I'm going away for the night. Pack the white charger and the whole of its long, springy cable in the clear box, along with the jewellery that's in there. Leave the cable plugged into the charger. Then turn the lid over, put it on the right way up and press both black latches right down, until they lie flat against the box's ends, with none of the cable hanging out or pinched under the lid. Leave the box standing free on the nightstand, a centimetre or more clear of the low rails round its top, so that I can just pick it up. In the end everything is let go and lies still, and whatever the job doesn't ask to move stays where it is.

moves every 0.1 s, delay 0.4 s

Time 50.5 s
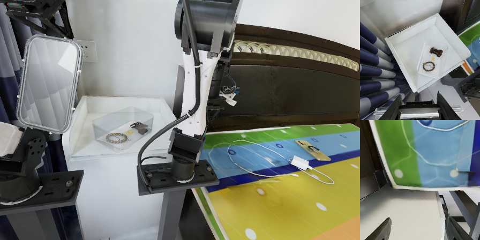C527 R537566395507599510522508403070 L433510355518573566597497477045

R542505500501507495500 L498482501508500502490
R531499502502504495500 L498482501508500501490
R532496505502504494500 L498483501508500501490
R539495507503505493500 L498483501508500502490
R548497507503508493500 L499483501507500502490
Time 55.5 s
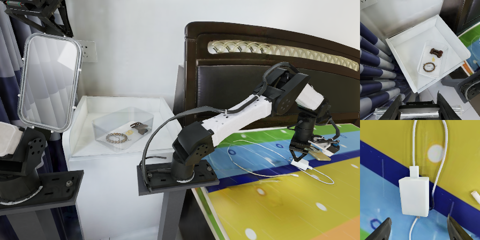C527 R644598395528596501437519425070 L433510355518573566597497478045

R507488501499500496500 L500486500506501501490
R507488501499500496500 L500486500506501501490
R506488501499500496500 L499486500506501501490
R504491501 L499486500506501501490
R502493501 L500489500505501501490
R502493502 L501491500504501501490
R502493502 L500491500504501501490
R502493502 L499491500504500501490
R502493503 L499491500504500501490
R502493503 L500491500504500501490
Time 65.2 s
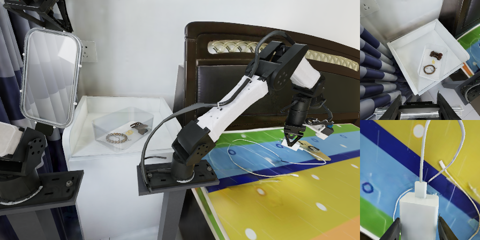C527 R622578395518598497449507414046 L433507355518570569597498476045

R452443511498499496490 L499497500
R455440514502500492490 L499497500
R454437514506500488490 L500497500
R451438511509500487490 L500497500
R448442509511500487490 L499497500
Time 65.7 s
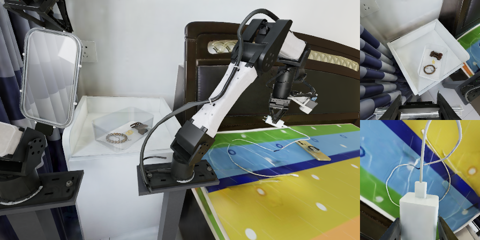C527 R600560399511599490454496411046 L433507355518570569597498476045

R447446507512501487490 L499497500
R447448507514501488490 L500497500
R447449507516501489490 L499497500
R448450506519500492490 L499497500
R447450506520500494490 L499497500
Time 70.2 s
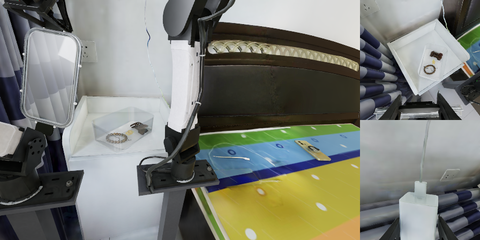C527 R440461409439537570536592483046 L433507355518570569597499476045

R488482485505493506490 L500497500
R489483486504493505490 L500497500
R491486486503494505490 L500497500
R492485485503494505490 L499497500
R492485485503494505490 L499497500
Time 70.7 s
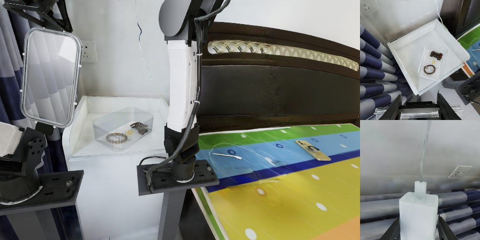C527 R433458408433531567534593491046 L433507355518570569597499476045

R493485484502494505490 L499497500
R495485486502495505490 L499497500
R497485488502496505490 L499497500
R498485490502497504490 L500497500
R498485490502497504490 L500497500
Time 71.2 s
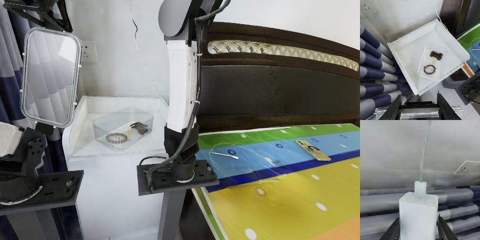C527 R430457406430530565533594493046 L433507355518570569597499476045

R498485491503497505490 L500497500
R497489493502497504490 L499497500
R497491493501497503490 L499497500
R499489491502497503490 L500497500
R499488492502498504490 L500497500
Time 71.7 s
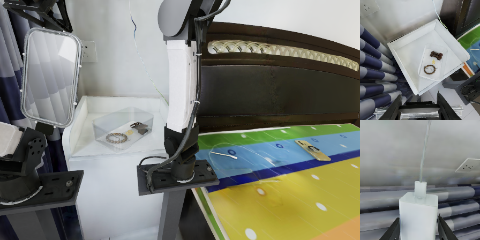C527 R430456405429529564532594494046 L433507355518570569597499476045

R499488492502498504490 L500497500
R499488492502498504490 L499497500
R499489492502498503490 L499497500
R499488492502498504490 L499497500
R499488491502497504490 L499497500
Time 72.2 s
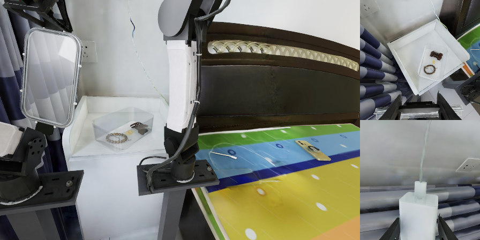C527 R429456405428529564532594494046 L433507355518570569597499476045

R499488492502497504490 L499497500
R500488491502498504490 L500497500
R500487491502498504490 L500497500
R500487491502498504490 L500497500
R501487491502498504490 L499497500
R501487491502498504490 L499497500
R500487491502498504490 L499497500
R501487491502498504490 L500497500
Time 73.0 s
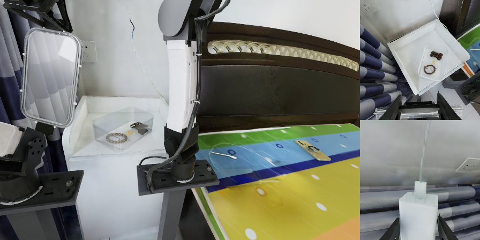C527 R429457405428529563532594494046 L433507355518570569597499476045

R500487491502498504490 L500497500
R500487491502497504490 L499497500
R500487491502497504490 L499497500
R501487491502498504490 L500497500
R504485485496495508490 L500497500
R508483478491492513490 L499497500
R511479472486489517490 L499497500
R515476469485488519490 L499497500
R515476468484485518490 L499497500
R513477467483483518490 L500497500
R510480467482482516490 L500497500
R509480465483480516490 L500497500
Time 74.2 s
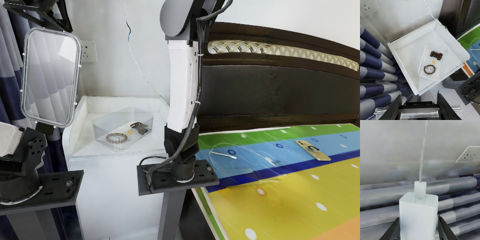C527 R431456401422530555524595483046 L433507355518570569597499476045

R510479463483479515490 L499497500
R512481461483479514490 L499497500
R512487459482479511490 L500497500
R514491458481479509490 L500497500
R516503458480482503490 L499497500
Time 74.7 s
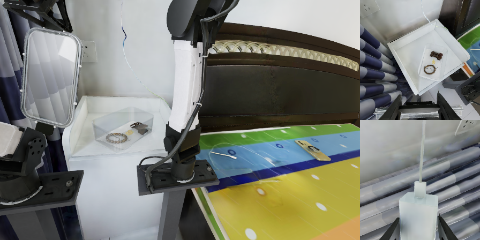C527 R436453395410527535513592463046 L433507355518570569597499476045

R516512460480485499490 L499497500
R516516463484488498490 L500497500
R517517466488491499490 L500497500
R516516469492493499490 L499497500
R516517470493493500490 L499497500
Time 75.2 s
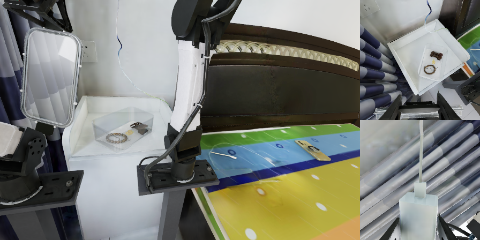C527 R441457386406531512518579441046 L433507355518570569597499476045

R516521472493494501490 L499497500
R516525473492494501490 L499497500
R510512479496495502490 L500497500
R510511480498495504490 L500497500
R512517480497496504490 L500497500
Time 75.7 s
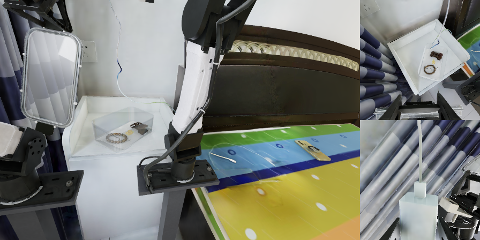C527 R449471376408539498528561426046 L433507355518570569597499476045

R515524478496497504490 L499497500
R510511483499496505490 L499497500
R510512490501499502490 L499497500
R512519496502503498490 L499497500
R513524497501505496490 L499497500
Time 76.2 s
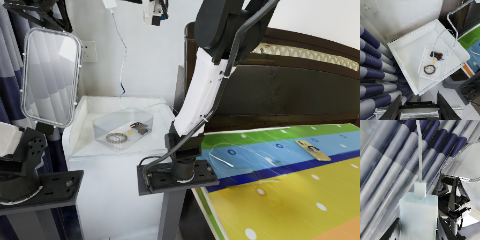C527 R454482370409542493530552420046 L433507355518570569597499476045

R515526502502508491490 L500497500
R515528508503510486490 L500497500
R517532513502511482490 L500497500
R518535515501512480490 L500497500
R519536515500512478490 L499497500
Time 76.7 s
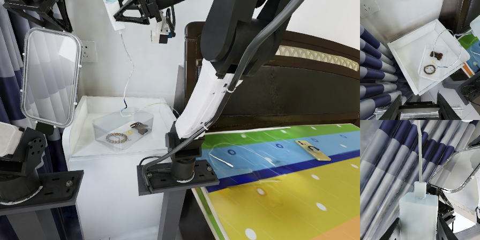C527 R460493368411545496528549417046 L433507355518570569597499476045

R519536515499512478490 L499497500
R520536515498511477490 L499497500
R520537515497510477490 L500497500
R520538515496509476490 L500497500
R521539515494509476490 L500497500
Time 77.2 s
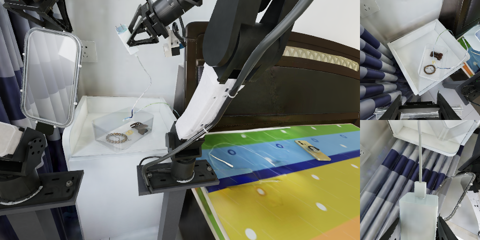C527 R466507372425566508527542414046 L433507355518570569597499476045

R515527511496507483490 L499497500
R515527511496506484490 L499497500
R516530512494505483490 L500497500
R512524510495504486490 L500497500
R513525511494503486490 L500497500
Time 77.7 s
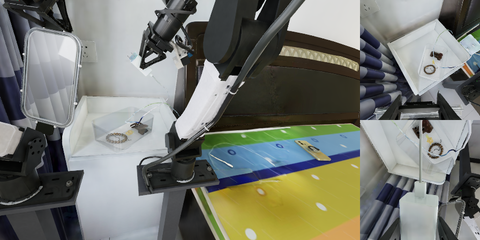C527 R473522378449585511528529408046 L433507355518570569597499476045

R513524510494503486490 L500497500
R513524510493503487490 L499497500
R509516507496502491490 L499497500
R508512506496502493490 L500497500
R508510507497502493490 L500498500
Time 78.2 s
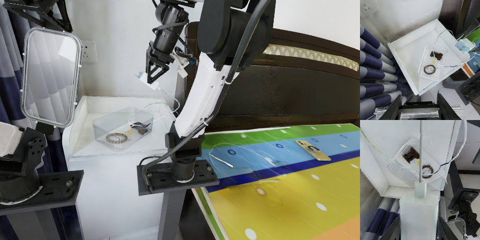C527 R478534381467594505527514405046 L433507355518570569597499476045

R508512507496501493490 L499498500
R507511506496501494490 L499498500
R507509505497501495490
R506508505497501496490
R506508505497500496490
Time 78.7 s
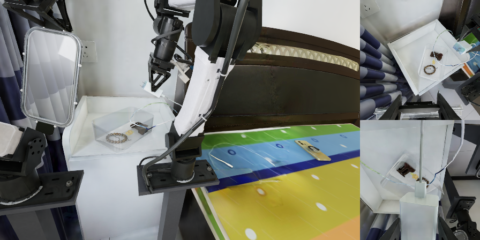C527 R481541384477597498527504404046 L433507355518570569597499476045

R505508505497500496490
R504507505498500496490
R503504504499500497490
R503502503
R502501503
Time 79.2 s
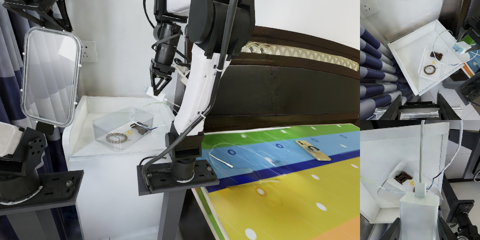C527 R483545385483598493526497403046 L433507355518570570597499476045

R502501503
R501501503
R501501503
R501501502
R501501502
R501500502
R501500503
R501500503
R501500503
R501500503
R501500503
R501500503
R501500503
R500499502
R500499502
R500498502
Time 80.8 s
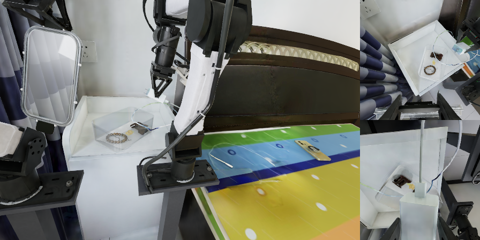C527 R484546385485599491525495403046 L433506355518569570597499476045

R500498502
R499498502
R499498502
R499498502
R499498502
R499498502
R514502502502493497490
R529506502503486494490
R526506501503487495490
R526507501501482495490
R527507503501479495490
R521509511499475496490
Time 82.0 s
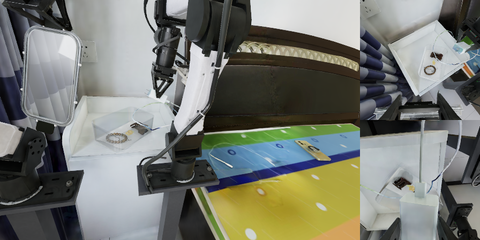C527 R486547386487599492527495404046 L433506355518569570597499476045

R511510517496473498490
R495509525495472501490
R484504532498472504490
R478503527499472503490
R475504520500472501490
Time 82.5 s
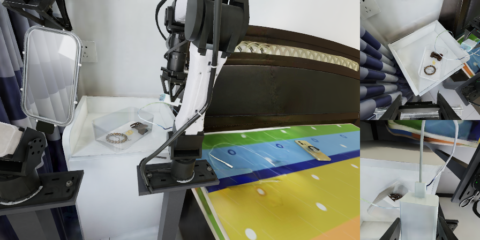C527 R496551388495599489547492412046 L433506355518569570597499476045

R476504512500472498490
R479504508500474497490
R481505504500474496490
R483506501499474495490
R483506500500474496490
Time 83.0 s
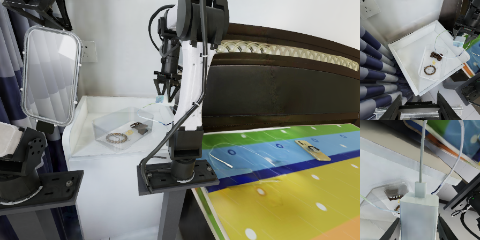C527 R490555397499598480573487433046 L433506355518569570597499476045

R483506500501474496490
R483506500504475498490
R483507499506475500490
R485509496507475501490
R487508492507475501490
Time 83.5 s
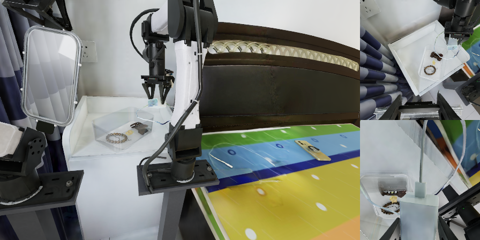C527 R483559396513597479591480464046 L433506355518569570597499476045

R486504492508474503490
R485503493508474503490
R483505491508475505490
R482507489507475506490
R478510484507478508490
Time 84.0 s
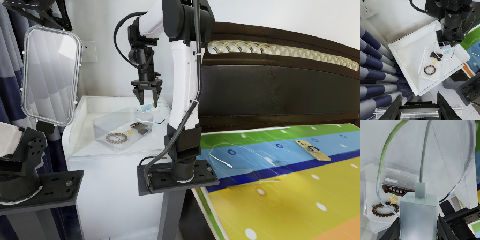C527 R476564396516598491598483490046 L433506355518569570597499476045

R474513480506480511490
R473514475504488513490
R472516470500494514490
R471517467497498515490
R473517467495501515490
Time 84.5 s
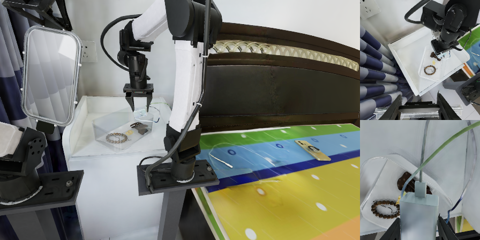C527 R468570392507599508598492520046 L433506355518569570597499476045

R481510474495503512490
R483506478496504511490
R482505481498503511490
R483505481498503510490
R487502484497502508490
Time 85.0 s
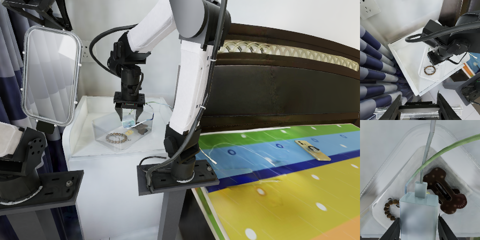C527 R460577385493599511597504525046 L433506355518569570597499476045

R489501486498502507490
R488500488499502507490
R489500487499501507490
R489500488498501507490
R489500488499501507490
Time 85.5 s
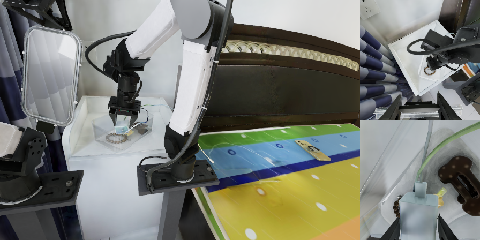C527 R456580381485598511597512521046 L433506355518569570597499476045

R489500489499501507490
R492498490499501506490
R494496492498501505490
R494495493499500504490
R494495493499499504490
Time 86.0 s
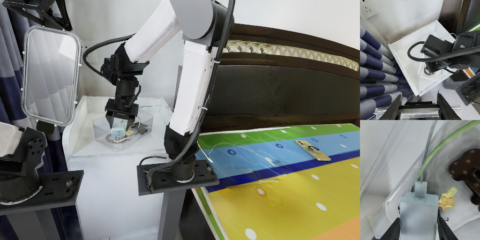C527 R454582379481598511597517519046 L433506355518569570597499476045

R494495494499499504490
R494495494499499504490
R494495494499499504490
R494495494499499504490
R494495494499499504490
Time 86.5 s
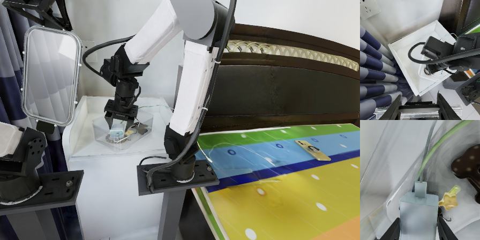C527 R453582378480597511597518518046 L433506355518569570597499476045

R495497494499499503490
R496498496
R498499498
R499500499
R499500499
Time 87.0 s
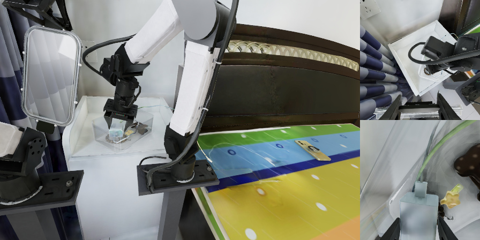C527 R453582377478597511596520518046 L433506355518569570597499476045

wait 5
R499499499500500501514
R499499499500500500511
R500500500500500500507
hold
hold
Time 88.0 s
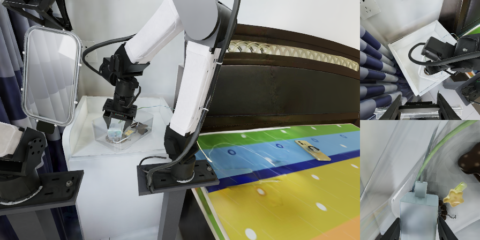C527 R452581377477597510596521518048 L433506355518569570597499476045

hold
R506485499
R509469497
R509454499
R503445504504501504500
R513455508505499503482
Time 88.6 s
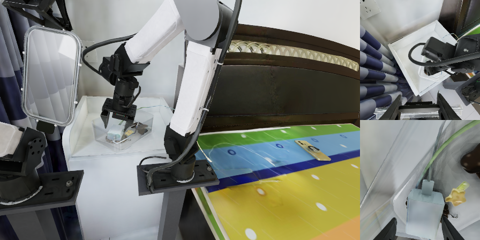C527 R452581376476597510596521519056 L433506355518569570597499476045

R524467512507497502482
R522480512506497500492
R526487513507495499500
R534494514507494498500
R543497514508493497500
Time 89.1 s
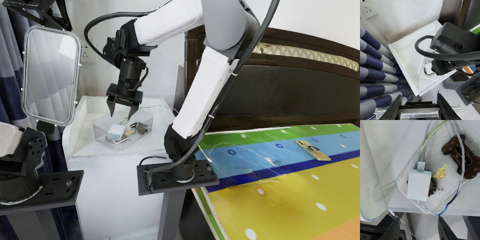C527 R459566373477597510596521518043 L433506355518569570597499476045

R532502507505493496500
R531503506505491496500
R536504507504492496500
R543502509506492496500
R529502505504491497500
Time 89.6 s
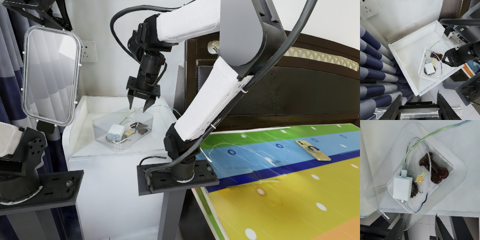C527 R472560379475595520595520523039 L433506355518569570597499476045

R528503504504490497500
R533504504504490497500
R541503506505490496500
R527502503503489497500
R525502503503488497500
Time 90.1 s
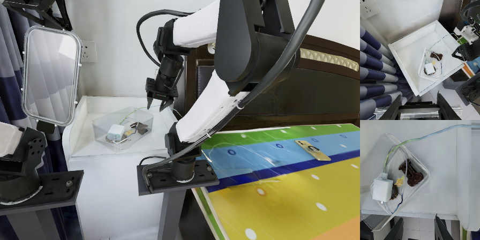C527 R485560383476593527595517528039 L433506355518569570597499476045

R530503504504489498500
R538503506505489498500
R524503503503489499500
R522505504504487499500
R527507506505488500500
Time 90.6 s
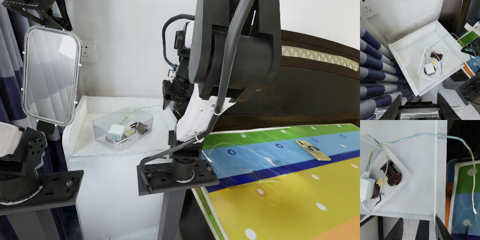C527 R499560386477592533594512532039 L433506355518569570597499476045

R532508507506489499500
R531514507507488500500
R529520507508487501500
R523521505506488502500
R517525503506488502500
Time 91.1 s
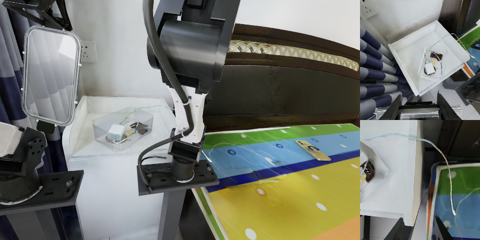C527 R513560389478590539592506538039 L433506355518569570597499476045

R516530503507490503500
R514533500506491504500
R511536499505492505500
R510537499506492504500
R508537498505493505500
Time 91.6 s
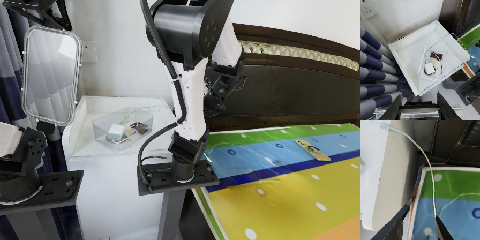C527 R527569393475586544589502546039 L433506355518569570597499476045

R503527497503494505500
R502522498504495504500
R504519499504496503500
R503520497503497504500
R501518497502497505500
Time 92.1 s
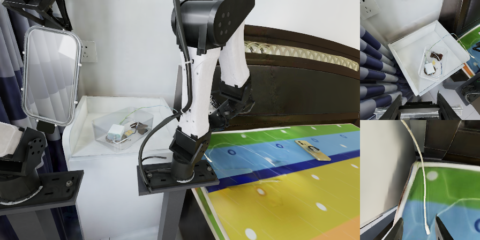C527 R533584393470582548586501552039 L433506355518569570597499476045

R500515497502498504500
R500512498502498504500
R500511497502498504500
R500511497501499504500
R501510498501499503500
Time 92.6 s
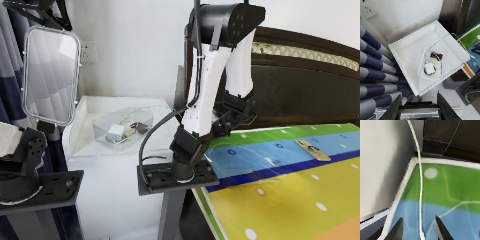C527 R536591394468580550584499555039 L433506355518569570597499476045

R501510498501499503500
R500508498501499503500
R499505498501500503500
R499503499501500503500
R498503498501500504500
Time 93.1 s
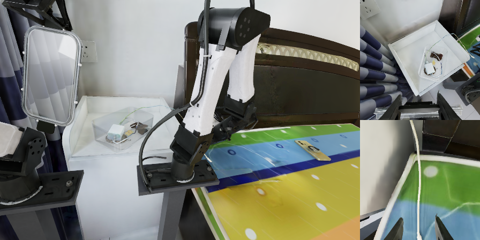C527 R537595393466579551583499556039 L433506355518569570597499476045

R498503498500500504500
R498503498500500503500
R499502498
R499502498500501503500
R499502498500501503500
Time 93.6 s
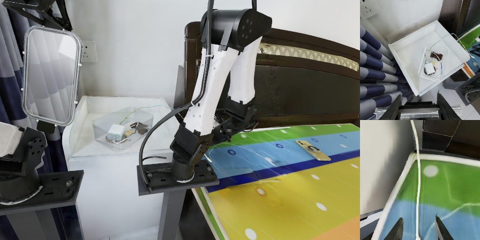C527 R537596394465578551582499557039 L433506355518569570597499476045

R499502498500501503500
R499502498500501503500
R499502498500501503500
R498502498
R498502499
R499501499
R499501499
hold
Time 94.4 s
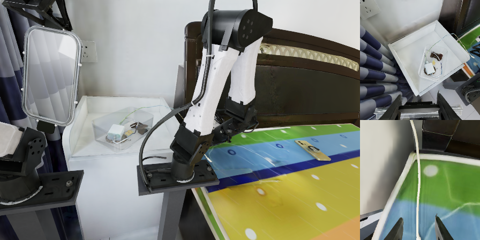C527 R538596393465578552583500557039 L433506355518569570597499476045

hold
hold
hold
hold
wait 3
R499506501502500502500
